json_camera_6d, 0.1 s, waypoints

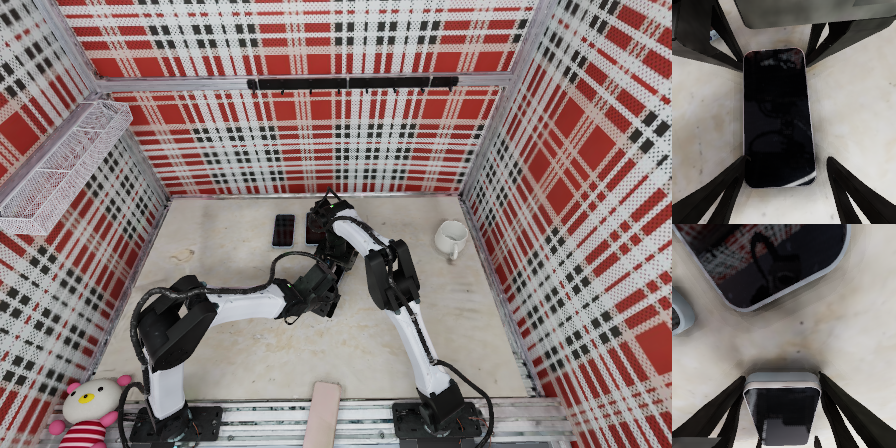R -2 130 1015, -1 64 77, 92 31 -24, 74. L -43 210 938, 23 13 96, 89 37 -26, 84. Camera 881, 0 -64 -77
{"right": {"position": [-0.002, 0.130, 1.015], "rotation": [0.390, -0.704, 0.594, 0.921, 0.307, -0.240], "gripper": 0.074}, "left": {"position": [-0.043, 0.210, 0.938], "rotation": [0.395, -0.919, 0.024, 0.889, 0.375, -0.265], "gripper": 0.084}}

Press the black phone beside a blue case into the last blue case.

{"right": {"position": [0.002, 0.129, 1.017], "rotation": [0.393, -0.711, 0.583, 0.919, 0.311, -0.241], "gripper": 0.070}, "left": {"position": [-0.033, 0.176, 0.924], "rotation": [0.731, -0.682, -0.033, 0.648, 0.708, -0.280], "gripper": 0.058}}
